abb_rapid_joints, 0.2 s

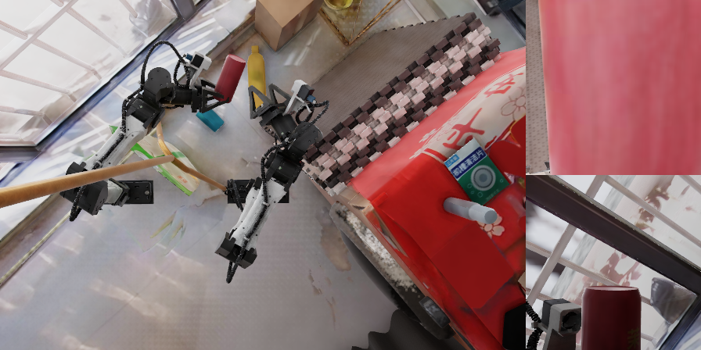R joints -30 53 51 -16 -58 40, 301 -236 -247, 86 49 -17, 16 -56 -81, 94. L joints -33 95 64 12 56 -46, 293 -130 -322, -1 -98 -18, -48 -15 87, 46. Camera 158 -199 852, -7 -3 -100, 0 -100 3
T_ROB_R: MoveAbsJ [-29.7,53.4,51.2,-16.5,-57.8,39.7], vmax, fine, tool0;
T_ROB_R: g_MoveTo 93.5;
T_ROB_L: MoveAbsJ [-33.4,94.9,64.0,12.2,56.1,-46.1], vmax, fine, tool0;
T_ROB_L: g_MoveTo 45.6;

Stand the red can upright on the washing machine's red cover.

T_ROB_R: MoveAbsJ [-27.1,54.4,51.2,-14.2,-55.5,41.1], vmax, fine, tool0;
T_ROB_R: g_MoveTo 94.0;
T_ROB_L: MoveAbsJ [-33.9,95.8,64.9,13.4,57.0,-45.3], vmax, fine, tool0;
T_ROB_L: g_MoveTo 0.2;
